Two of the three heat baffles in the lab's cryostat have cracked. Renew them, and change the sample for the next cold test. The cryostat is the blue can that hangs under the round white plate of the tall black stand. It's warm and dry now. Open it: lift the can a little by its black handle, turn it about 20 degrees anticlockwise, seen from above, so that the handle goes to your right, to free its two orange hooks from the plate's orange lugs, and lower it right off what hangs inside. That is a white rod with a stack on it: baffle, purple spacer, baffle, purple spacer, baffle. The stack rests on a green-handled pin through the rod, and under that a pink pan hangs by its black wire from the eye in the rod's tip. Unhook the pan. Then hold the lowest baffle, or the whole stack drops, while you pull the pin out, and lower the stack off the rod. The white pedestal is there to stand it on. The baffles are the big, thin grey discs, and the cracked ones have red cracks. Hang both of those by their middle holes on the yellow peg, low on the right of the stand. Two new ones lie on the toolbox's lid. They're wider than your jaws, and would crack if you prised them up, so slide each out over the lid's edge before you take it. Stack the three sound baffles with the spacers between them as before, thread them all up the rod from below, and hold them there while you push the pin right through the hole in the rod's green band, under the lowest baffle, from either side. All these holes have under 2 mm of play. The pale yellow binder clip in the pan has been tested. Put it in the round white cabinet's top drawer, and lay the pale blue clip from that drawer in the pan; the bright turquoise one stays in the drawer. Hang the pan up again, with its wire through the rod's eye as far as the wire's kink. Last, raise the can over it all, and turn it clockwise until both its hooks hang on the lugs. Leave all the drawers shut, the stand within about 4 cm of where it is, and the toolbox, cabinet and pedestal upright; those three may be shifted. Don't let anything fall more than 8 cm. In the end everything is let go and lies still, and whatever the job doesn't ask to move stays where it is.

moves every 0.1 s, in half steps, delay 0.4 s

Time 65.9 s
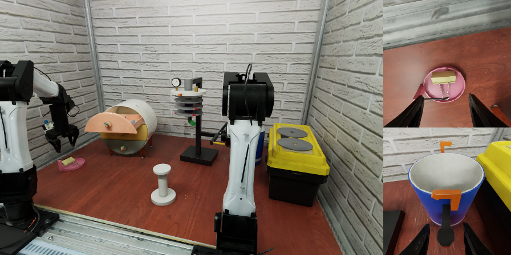C519 R559586449543542580588501453045 L363598458493599507541496591063

L507506486488496495500
L509506485488496495500
L507506486488496495500
L509506485488496495500
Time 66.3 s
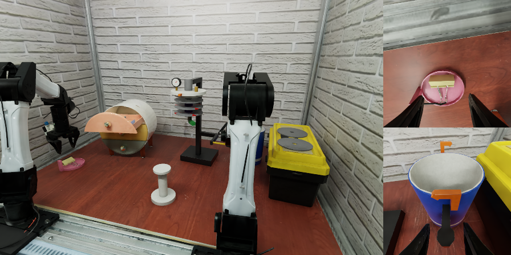C519 R559586449543542580588501453045 L362600460494600505539498592063

L507506486491498496500
L505504488493498498500
L502502493
L503500497
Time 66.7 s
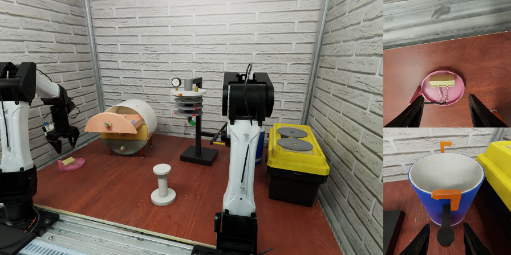C519 R559586449543542580588501453045 L362600460494600505538498592063

hold
hold
hold
L496516509506502500500
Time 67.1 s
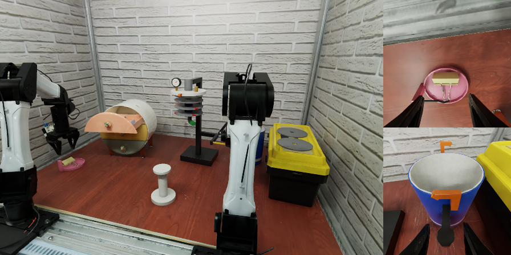C519 R559586449543542580588501453045 L363600458496600500537502593063

L494532516509504502500
L496532516509504502500
L497542503
L496542499
L497542495500504500500
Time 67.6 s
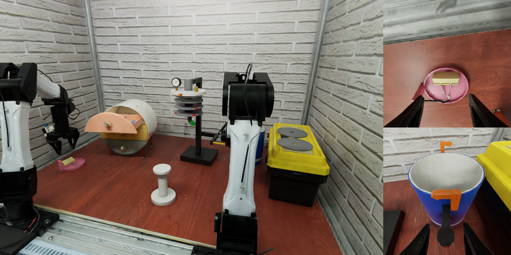C519 R559586449543542580588501453045 L363601458496600501537501593063

L497538495
L495534495
L496528493498504500500
L496528493
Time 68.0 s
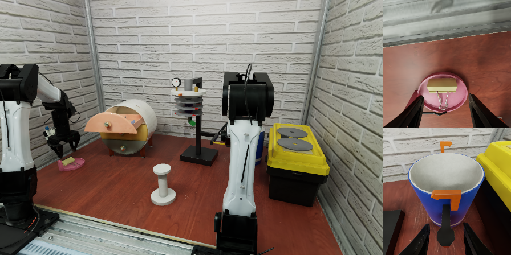C519 R559586449543542580588501453045 L363605459495600503537499593063

L498528490496504499500
L497528486
L497524486
L497520486
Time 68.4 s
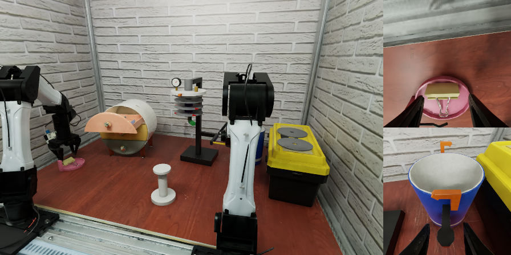C519 R559586449543542580588501453045 L363609459496600503537499593063

L498516490
L498514492
L498514490
L498512490
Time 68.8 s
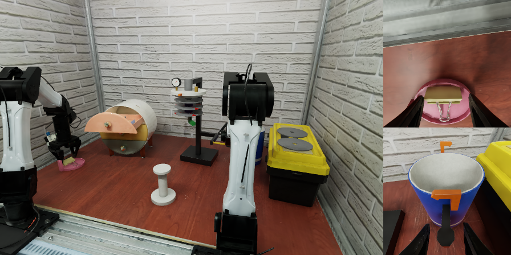C519 R559586449543542580588501453045 L363611459496600502537500593063

L498510490
L497504497
hold
hold
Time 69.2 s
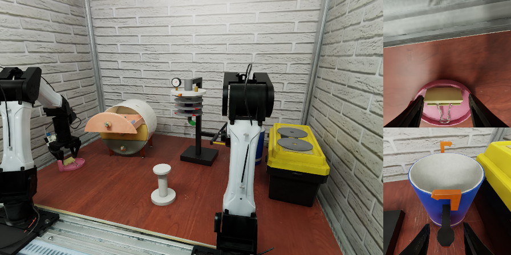C519 R559586449543542580588501453045 L363612458496600501538500593063

hold
hold
L500500498500498500494
L500500498500498500494
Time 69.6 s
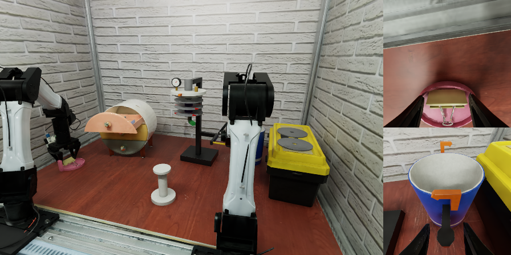C519 R559586449543542580588501453045 L362613458496600501539501592063

L500500500500498500488
L500500500500498500488
L500498502500498500488
L500498502500500500488
L500498502500500500494
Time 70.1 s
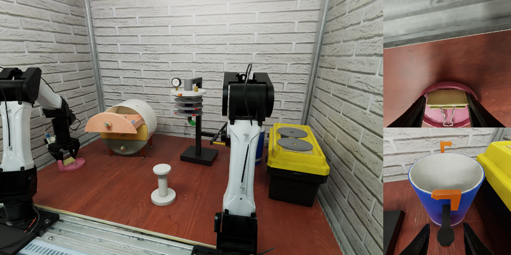C519 R559586449543542580588501453045 L362613457496600501539501592056

L500498502500500500494
L500498502500500500494
L500498502500500500504
hold
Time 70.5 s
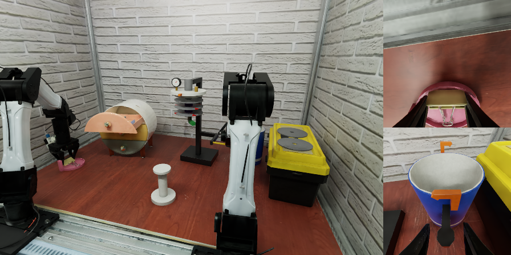C519 R559586449543542580588501453045 L362613457496600501539501592050

hold
L501490498498500500500
L502480493496500499500
L505476503
L508474516500498500500
L515480527
L518488530498498500500
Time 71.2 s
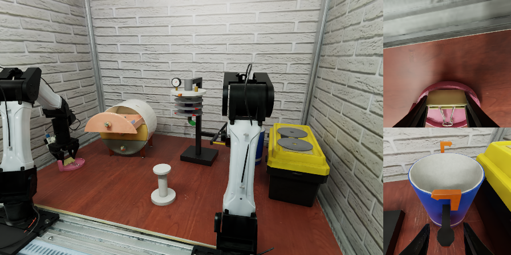C519 R559586449543542580588501453045 L362613457496600500539501592050

L520482520494500500500
L519472510492500500500
L512446499494504500500
L511426493496506501500
